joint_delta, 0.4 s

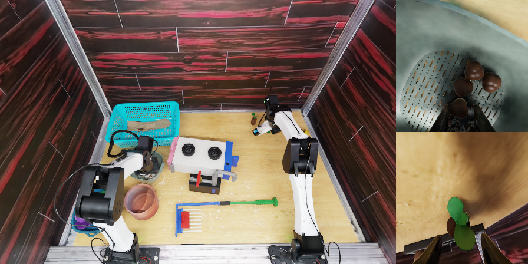R joints 1 150 137 -54 24 -107, 593 -360 40, 37 -41 -83, 92 30 26, 47. L joints -6 99 55 -28 -6 -17, 358 286 20, 33 8 -94, 21 -98 -1, 31. Camera -117 52 882, 63 0 -78, -1 -100 -1

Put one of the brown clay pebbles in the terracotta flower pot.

R498531520497507506499 L505503495516502505499
